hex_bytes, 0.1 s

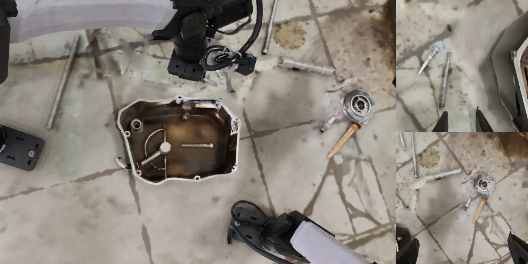R 427 387 145, 15 89 43, 95 0 -32, 92. L 108 599 237, 27 96 -9, -27 -1 -96, 26. Camera 698, 18 97 18, 98 -18 0

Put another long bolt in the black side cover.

8008008008008008000007CF7DF84C7ED7F6812B72
